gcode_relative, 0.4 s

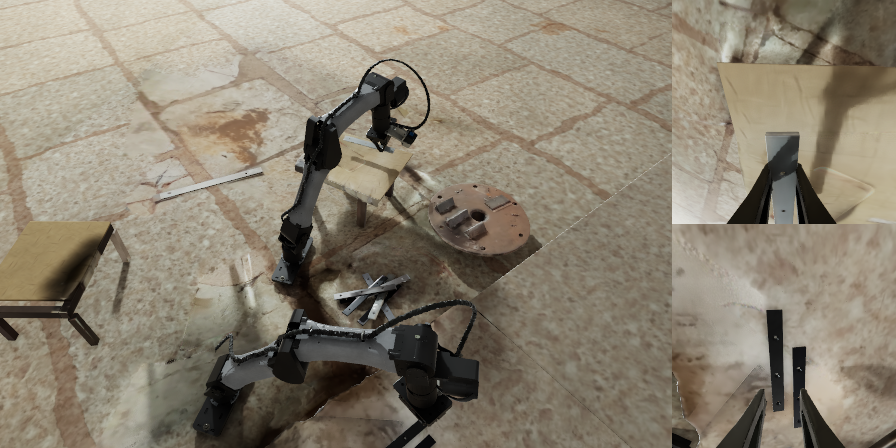R 470 -194 188, 17 2 -99, 80 -58 13, 32. L 184 597 239, 6 19 -98, -16 -97 -19, 22. Camera 408 -583 1112, -21 66 -72, 95 31 0

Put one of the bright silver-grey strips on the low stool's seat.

T1 G91 G1 X0.0 Y0.0 Z0.0 A0.0 B0.0 C0.0 S32.6
T2 G91 G1 X-6.7 Y17.8 Z-13.6 A-1.1 B0.6 C-1.9 S0.0
